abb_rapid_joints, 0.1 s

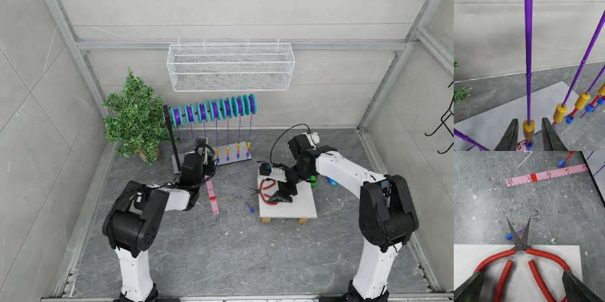R joints 18 110 81 -47 -36 -66, 355 -86 103, 0 62 -79, 100 -2 -1, 83. L joints -21 110 52 42 -8 -2, 495 138 136, 94 -22 -27, -23 -97 1, 28. Camera -120 71 895, 64 -1 -77, -1 -100 0
T_ROB_R: MoveAbsJ [18.0,110.3,81.2,-47.1,-35.7,-66.5], vmax, fine, tool0;
T_ROB_R: g_MoveTo 83.3;
T_ROB_L: MoveAbsJ [-21.1,109.5,51.9,42.1,-7.6,-2.3], vmax, fine, tool0;
T_ROB_L: g_MoveTo 27.7;

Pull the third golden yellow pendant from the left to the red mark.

T_ROB_R: g_MoveTo 83.7;
T_ROB_L: MoveAbsJ [-21.2,109.6,52.0,42.5,-7.7,-2.3], vmax, fine, tool0;
T_ROB_L: g_MoveTo 27.6;
